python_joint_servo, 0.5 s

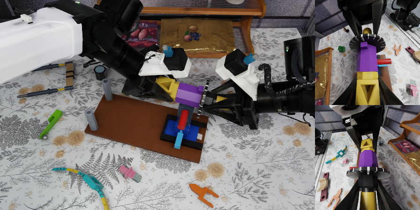R joints 10 74 45 -19 -50 -41, 285 -122 170, 29 83 -48, 95 -32 1, 36. L joints -33 109 92 -46 42 71, 316 -32 172, -8 -74 -67, -92 31 -23, 38. Camera -30 4 590, 59 -2 -81, -2 -100 1
right.servo_j([0.179, 1.286, 0.788, -0.334, -0.880, -0.723])
right.gripper.move(0.036)
left.servo_j([-0.574, 1.905, 1.608, -0.811, 0.732, 1.238])
left.gripper.move(0.038)

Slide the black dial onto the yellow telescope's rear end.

right.servo_j([0.187, 1.305, 0.814, -0.343, -0.897, -0.738])
right.gripper.move(0.000)
left.gripper.move(0.028)
